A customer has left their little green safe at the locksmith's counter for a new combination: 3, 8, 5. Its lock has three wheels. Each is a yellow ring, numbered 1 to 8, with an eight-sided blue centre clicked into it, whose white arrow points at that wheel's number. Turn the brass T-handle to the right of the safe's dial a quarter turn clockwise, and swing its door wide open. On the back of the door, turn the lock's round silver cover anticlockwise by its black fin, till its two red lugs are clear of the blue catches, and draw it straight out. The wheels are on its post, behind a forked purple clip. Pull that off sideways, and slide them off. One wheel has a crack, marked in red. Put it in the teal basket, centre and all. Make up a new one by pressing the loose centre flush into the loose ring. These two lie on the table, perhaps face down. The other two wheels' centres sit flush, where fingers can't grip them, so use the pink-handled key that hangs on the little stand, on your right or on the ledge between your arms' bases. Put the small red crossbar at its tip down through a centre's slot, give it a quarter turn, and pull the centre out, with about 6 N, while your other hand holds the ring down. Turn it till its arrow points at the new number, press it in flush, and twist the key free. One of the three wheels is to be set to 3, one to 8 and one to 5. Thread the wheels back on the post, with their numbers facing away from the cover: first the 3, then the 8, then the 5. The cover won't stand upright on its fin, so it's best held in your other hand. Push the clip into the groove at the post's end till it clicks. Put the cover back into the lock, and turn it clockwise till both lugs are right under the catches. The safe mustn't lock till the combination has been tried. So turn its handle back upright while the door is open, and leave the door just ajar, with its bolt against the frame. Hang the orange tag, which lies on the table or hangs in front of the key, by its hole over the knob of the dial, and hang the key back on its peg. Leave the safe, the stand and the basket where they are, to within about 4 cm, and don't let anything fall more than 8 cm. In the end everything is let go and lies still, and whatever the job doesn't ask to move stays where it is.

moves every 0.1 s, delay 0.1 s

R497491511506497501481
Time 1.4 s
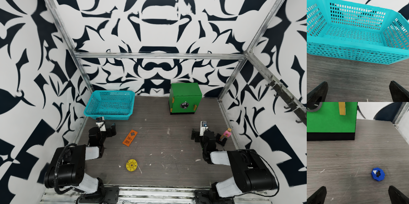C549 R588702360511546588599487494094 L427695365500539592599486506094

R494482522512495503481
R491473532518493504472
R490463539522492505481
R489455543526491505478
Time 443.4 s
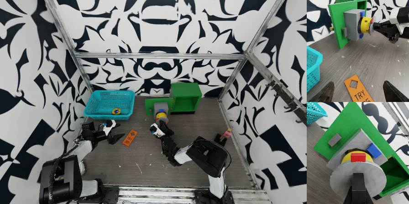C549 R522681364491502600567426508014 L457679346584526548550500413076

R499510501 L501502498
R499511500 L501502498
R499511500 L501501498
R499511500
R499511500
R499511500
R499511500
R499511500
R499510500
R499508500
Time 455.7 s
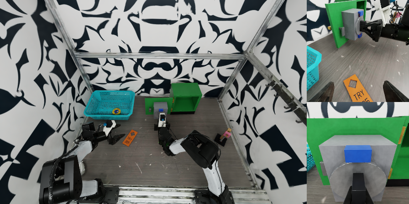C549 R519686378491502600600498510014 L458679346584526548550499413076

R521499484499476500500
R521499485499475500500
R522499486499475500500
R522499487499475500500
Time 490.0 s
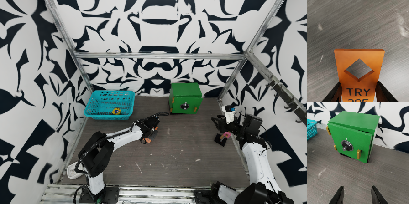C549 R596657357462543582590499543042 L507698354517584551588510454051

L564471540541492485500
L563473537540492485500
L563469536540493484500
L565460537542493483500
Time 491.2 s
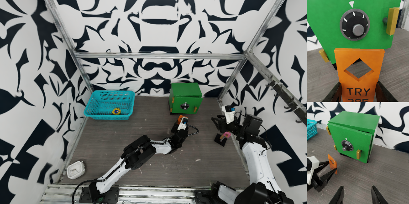C549 R596657357462543582590499543042 L558695374528516595595512470051

L509486530509495492500
L503487524507495494500
L498485517506496495500
L496482511505497496500
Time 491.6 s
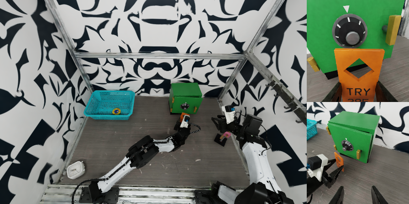C549 R596657357462543582590499543042 L561697379526512596596510472051

L497479509505497496500
L497479509505497496500
L498479508505497496500
L498479508505498496500
L498479508505498496500
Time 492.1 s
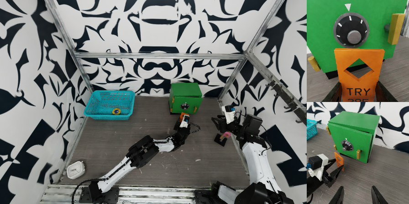C549 R596657357462543582590499543042 L560697380526512596596510473051

L498480508505498496500
L498480508505498496500
L498480508505498496500
L498480508505498496500
L498480508505498496500
L498482508504498496500
L497486506503498497500
L497493504
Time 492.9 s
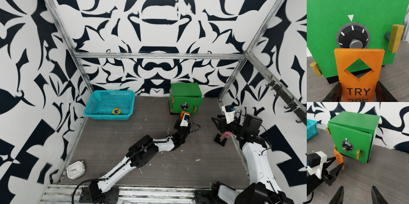C549 R596657357462543582590499543042 L560693381525508596596508474051

L499496501
L500497500
L500497500
L500497500
L500497500
L500497500
L500497500
L500498500
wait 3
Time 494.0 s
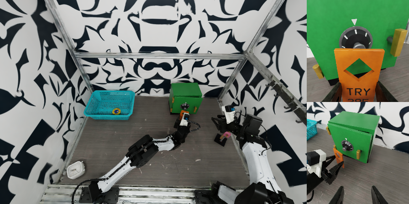C549 R596657357462543582590499543042 L560692382524507597597508475051

hold
L502498504501500499500
L503497507502499497500
L505497510503499496500
L504503512502499497500
L503509511501499499500
L502510510501499499500
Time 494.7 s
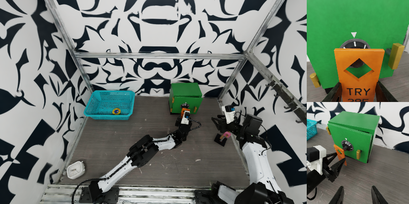C549 R596657357462543582590499543042 L562688385524502597597503476051

L502509508
L503508508501499499500
L503507508
L503507507500499499500
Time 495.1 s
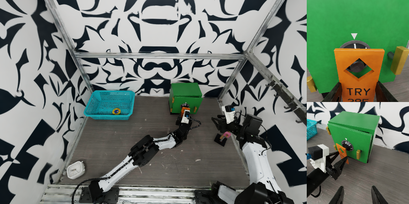C549 R596657357462543582590499543042 L563688387523499597597500477051

L501510505
L500511503
L499513502
L499513502498500503500
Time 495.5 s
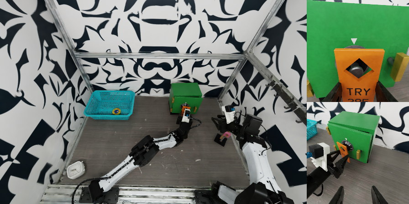C549 R596657357462543582590499543042 L564687388522497598598499478051

L500513501498500503500
L500513501498500503500
L500513501498500503500
L500513501498500503500
L500513501498500503500
L500513501498500503500
L500509501
L500504501
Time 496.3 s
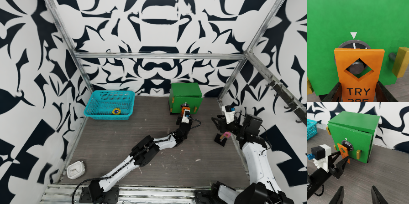C549 R596657357462543582590499543042 L564690388522499598598501478051

hold
hold
hold
hold
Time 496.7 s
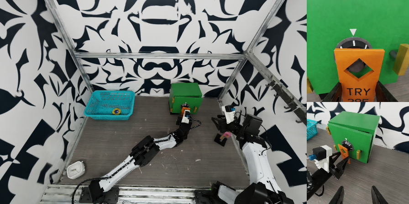C549 R596657357462543582590499543042 L564690388522499598598501478051

hold
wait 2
L500500501
L500500503501500499500
L500500505
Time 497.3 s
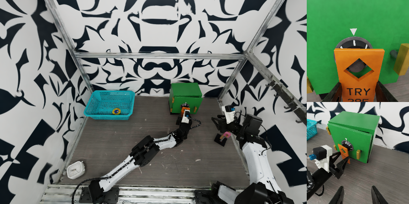C549 R596657357462543582590499543042 L564690389521499598598501479051

L499502506501499499500
L500500500500500500500
L500500500
hold
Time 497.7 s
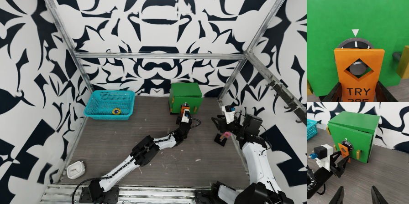C549 R596657357462543582590499543042 L563690390520499598598500480051

L501499498
L500500499
hold
L499500499
L498501500
L498501500
hold
L499500500500500500500
L500500501
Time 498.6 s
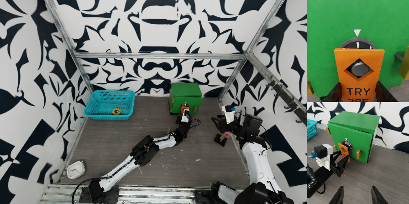C549 R596657357462543582590499543042 L563690391520499598598500480051

L501500503501500499500
L501500504501500498500
L501500505502499497500
L501501506502499497500
L501502506502499497500
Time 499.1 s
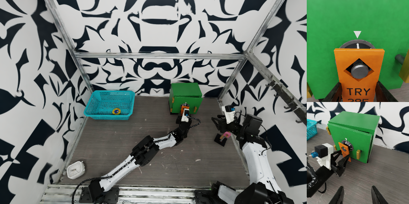C549 R596657357462543582590499543042 L563690392519497598598499480051

L501502506
L500502504
L501501502
L501502500
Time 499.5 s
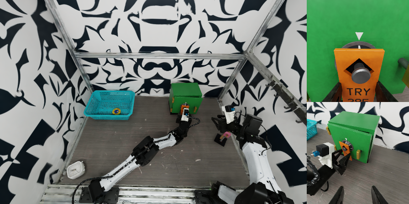C549 R596657357462543582590499543042 L563690393519495598598497481051

L501502500
L501503500
L501503500
L501503500
L501503500
L501503500
L501503500
L501502500
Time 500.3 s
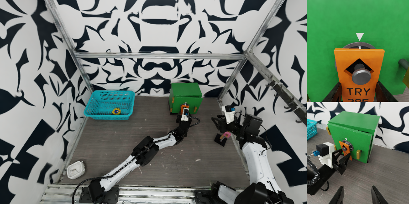C549 R596657357462543582590499543042 L563690393519495598598497481051

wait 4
L500502499
L500503499
L501504499
L501506499
L501506499500501501500
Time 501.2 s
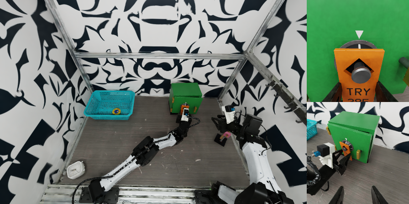C549 R596657357462543582590499543042 L563691393519496598598497481051

L501505498
L501502499
L501502499
L501502498500500500526
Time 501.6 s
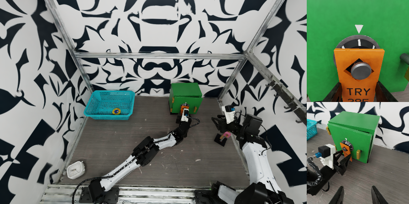C549 R596657357462543582590499543042 L563692393519496598598498481051

L501501498500500500526
L501501499500500500516
hold
L501501499
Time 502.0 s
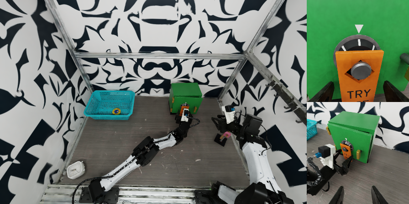C549 R596657357462543582590499543042 L563692394519496598598498481076

L501502498
L501503498
L501503498
L499503488
L497504478
L494502470
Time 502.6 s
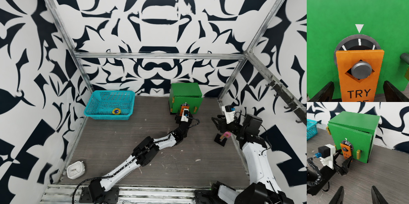C549 R596657357462543582590499543042 L562697392519498598598500481076

L496483465502501497500
L497457463504502493500
L495443463504503491500
L488439465501505492500
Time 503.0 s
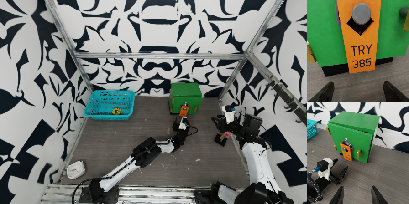C549 R596657357462543582590499543042 L559703381521504598597506479076

L482442466498507494500
L487454476498506494500
L490460477497507494500
L492469476495508496500
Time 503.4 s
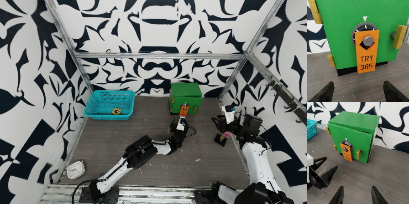C549 R596657357462543582590499543042 L553690374524505597597503475076

L489478473493509499500
L495478479495507498500
L497477481496507497500
L497481482496507498500
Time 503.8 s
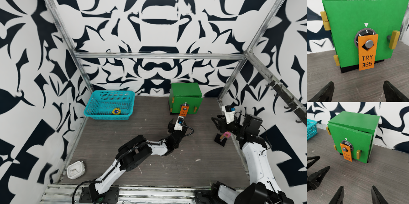C549 R596657357462543582590499543042 L550686370529511595595503470076

L495485481496506499500
L496483483497506499500
L497481484497505498500
L497482484497505498500
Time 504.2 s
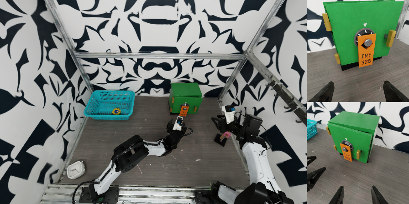C549 R596657357462543582590499543042 L548685367533515593594504466076

L496483484497504498500
L496484484497504498500
L497486486498504498500
L498487488499503497500
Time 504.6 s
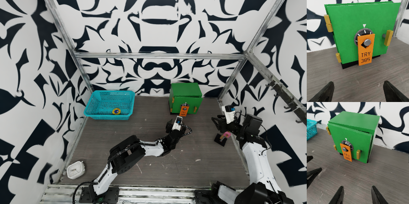C549 R596657357462543582590499543042 L546683365534518592593504464076

L499488490499503497500
L500488491499502497500
L500487491500502497500
L500486492500502497500
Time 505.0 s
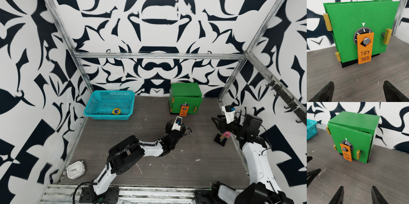C549 R596657357462543582590499543042 L546684364535519592593504464076

L500485491500502496500
L500485492500502496500
L499485492500502496500
L499485492500502496500
L499485492500502497500
L499485492501501497500
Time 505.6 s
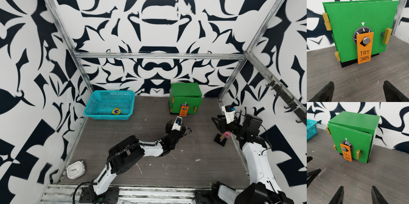C549 R596657357462543582590499543042 L546684364535520591593504463076

L499485492501501497500
L499485492501501497500
L500485492501502496500
L500486492500502496500
L500486492500502497500
L499485492501502497500
L499485492501501497500
L499485492501501496500
L499485492501502496500
L500485492501502496500
L500485492501502496500
L500484492501502496500
L500484492501502496500
L499484492501501496500
L499484492501501496500
L500484492501502496500
L500484492501502496500
L500484492501502496500
L500484492501502496500
L500484492501502496500
L499484492501501496500
L499484492501501496500
L499484492501501496500
L500484492501502496500
L500484492501502496500
L501485494501502496500
L501488495501501497500
L500490495500501497500
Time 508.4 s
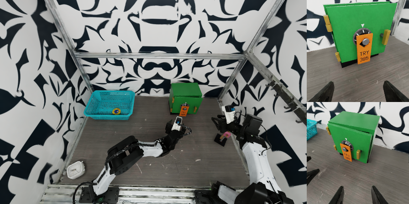C549 R596657357462543582590499543042 L546683363536519591593504463076

L500490495500501497500
L500490495500501497500
L500490495500501497500
L500490495
L500490495
L500490495
L500490495
L501492496
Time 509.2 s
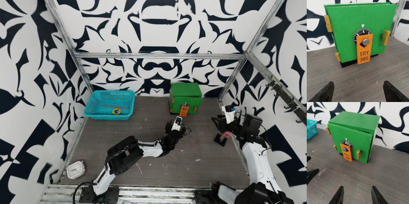C549 R596657357462543582590499543042 L546681363536518591593502463076

L500496497
hold
L500503499
L500503499
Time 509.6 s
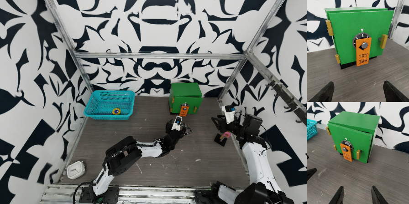C549 R596657357462543582590499543042 L546679362537518591593501462076

L500502500
L500502500
L500502500
L500502500
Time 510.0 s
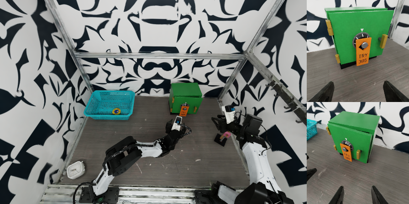C549 R596657357462543582590499543042 L546679362537518591593501462076

L500502500
L500502500
L500502500
L500502500
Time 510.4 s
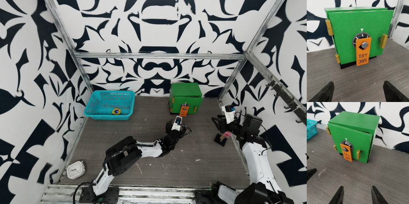C549 R596657357462543582590499543042 L546680362537518591593501462076

hold
hold
hold
hold
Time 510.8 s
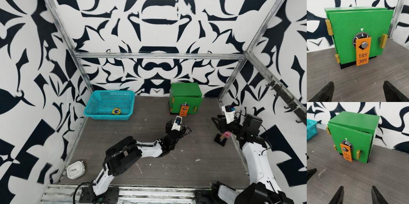C549 R596657357462543582590499543042 L546680362537518591593501462076

done
